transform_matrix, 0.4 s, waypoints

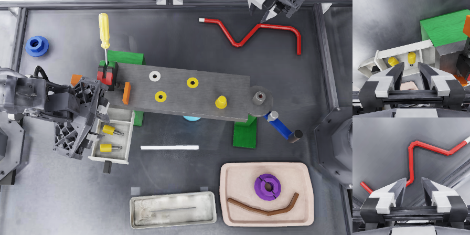R 345 -235 76, -15 14 -98, 67 74 1, 28. L 18 140 152, 3 -25 -97, 94 -31 11, 26. Camera -151 -22 794, 29 1 -96, 0 -100 -1
right matrix: -0.725 0.672 -0.149 0.345 0.657 0.741 0.143 -0.235 0.206 0.006 -0.979 0.076; gripper: 0.028
left matrix: 0.327 0.945 0.027 0.018 0.918 -0.311 -0.247 0.140 -0.225 0.105 -0.969 0.152; gripper: 0.026

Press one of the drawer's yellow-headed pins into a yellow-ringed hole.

left matrix: 0.330 0.944 0.027 0.019 0.920 -0.315 -0.235 0.137 -0.213 0.103 -0.972 0.133
